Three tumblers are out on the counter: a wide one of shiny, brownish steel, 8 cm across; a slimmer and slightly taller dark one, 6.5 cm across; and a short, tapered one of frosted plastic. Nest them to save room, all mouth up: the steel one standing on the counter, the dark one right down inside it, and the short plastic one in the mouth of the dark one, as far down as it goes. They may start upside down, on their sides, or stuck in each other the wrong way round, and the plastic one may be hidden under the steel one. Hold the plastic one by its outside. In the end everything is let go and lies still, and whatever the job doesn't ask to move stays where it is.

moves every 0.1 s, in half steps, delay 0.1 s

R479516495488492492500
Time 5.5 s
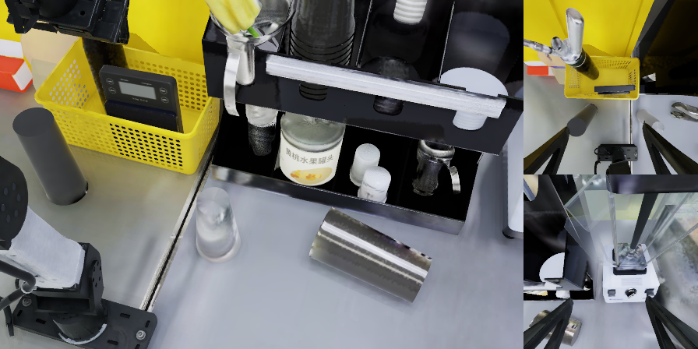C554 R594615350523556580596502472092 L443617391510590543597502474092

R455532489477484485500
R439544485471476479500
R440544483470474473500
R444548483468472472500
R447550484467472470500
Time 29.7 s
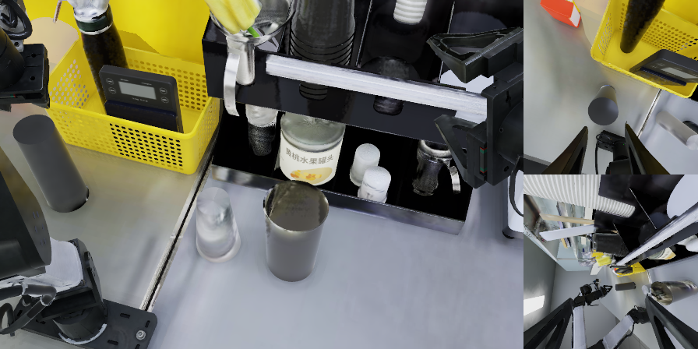C554 R541593346454530584527594481091 L419638378493595530599504510045

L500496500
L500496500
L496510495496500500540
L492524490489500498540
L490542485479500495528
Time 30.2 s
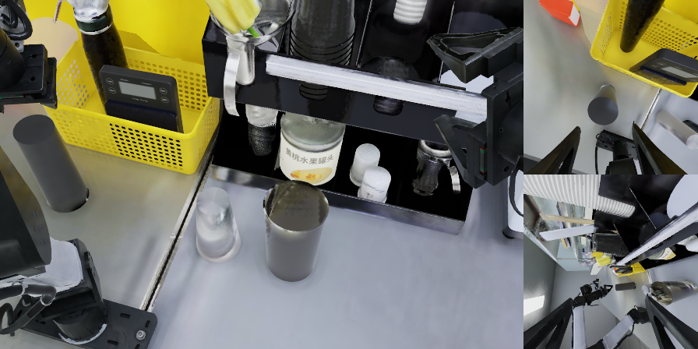C554 R541593346454530584527594481091 L419638378494595529599504510074

L486558480474500493509
L487566488479500495500
L492566497488500496500
L493566505
L495564504
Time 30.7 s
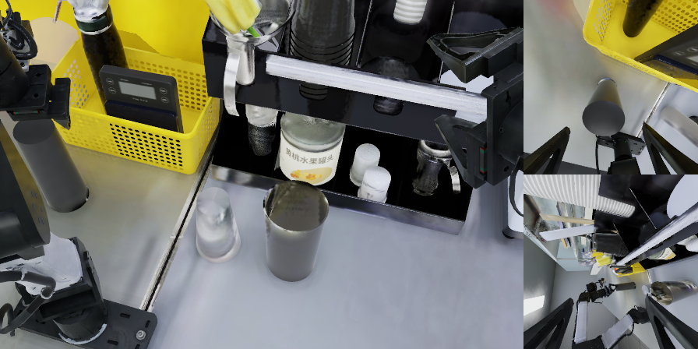C554 R541593346454530584527594481091 L418649377497598519600502509091

L494558502
L496542500
L498536501
L496532501
L498532501
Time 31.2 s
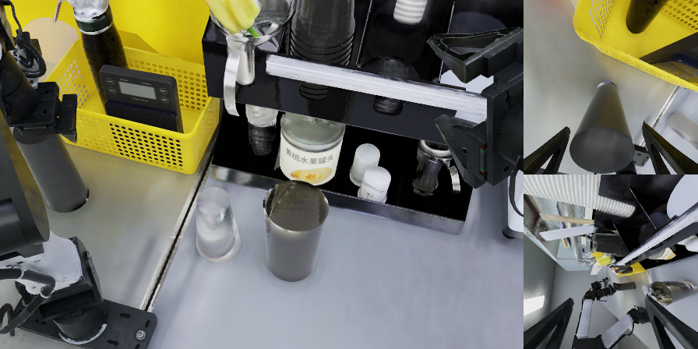C554 R541593346454530584527594481091 L417657378497598518600502509091

L497530499
L498528501
L498528501
L498528501
L499526498
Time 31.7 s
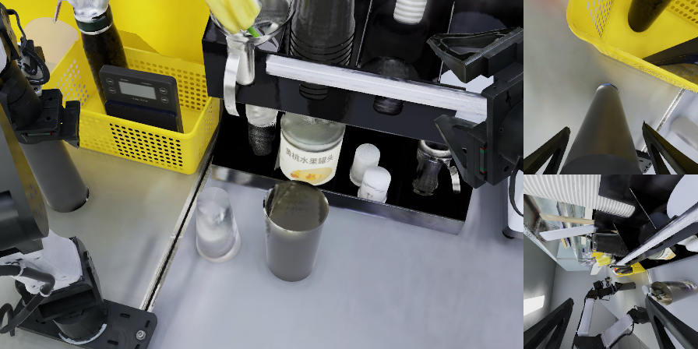C554 R541593346454530584527594481091 L417661379497598518600502509091

L499520498
L501514497
L499512498
L499510498
L499512498
L501510497
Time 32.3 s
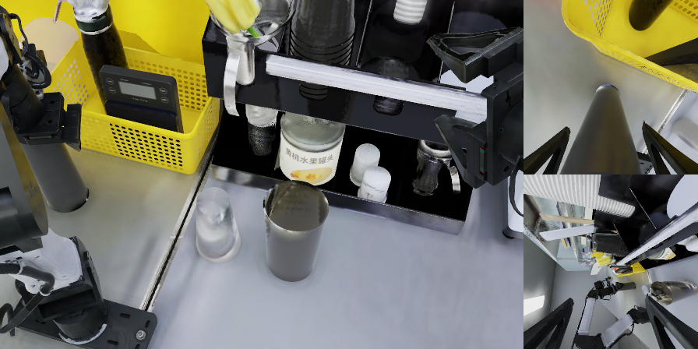C554 R541593346454530584527594481091 L417663379497598518600502509091

L501508497
L499504498
hold
L500502500500500500460
L500502500500500500460
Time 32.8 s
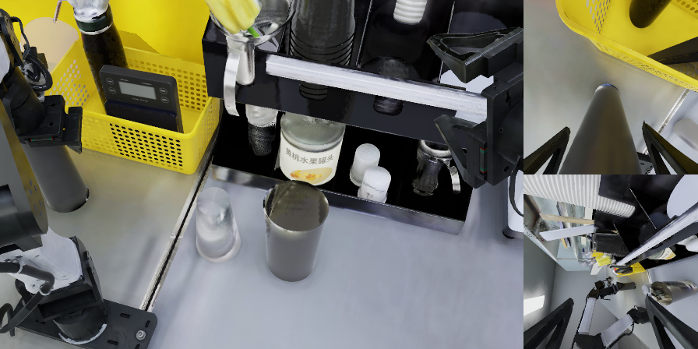C554 R541593346454530584527594481091 L417664379497598517600501509082

L500500500500500500473
L500500500500500500487
L500500500500500500487
L500500500500500500487
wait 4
L499472498
L501446497
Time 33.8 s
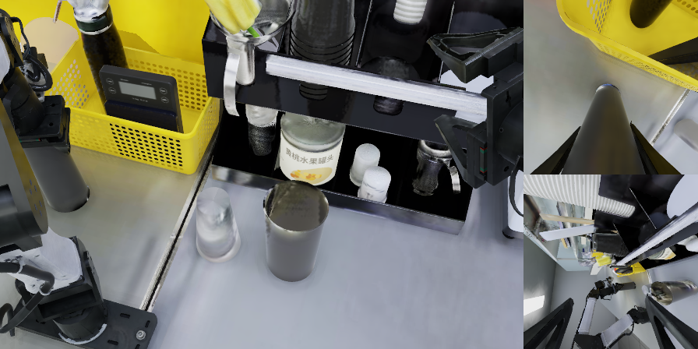C554 R541593346454530584527594481091 L417664379497599517600501509057

L518412495507498497490
L529384504518494497490
L550392496525492493490
L565406492530490488490
L574422486530490482490
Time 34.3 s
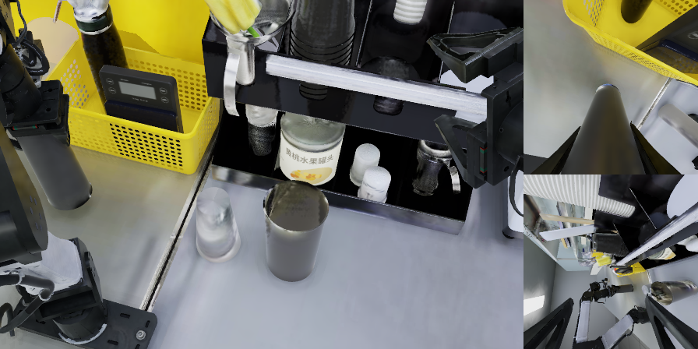C554 R541593346454530584527594481091 L424651373500599516599498511057

L557438493524490484490
L560440494523492482490
L568438489523492481490
L578432481525492475490
L560438488524492478490
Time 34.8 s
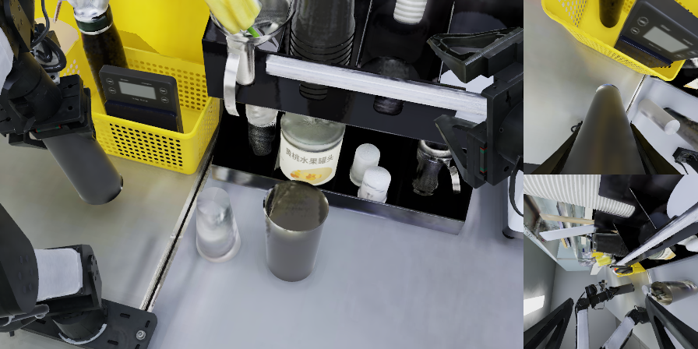C554 R541593346454530584527594481091 L435645369508597523598489514057

L561440485521492477490
L569440478520496473490
L581434471522496468490
L562440478520494473490
L561440474516496470490
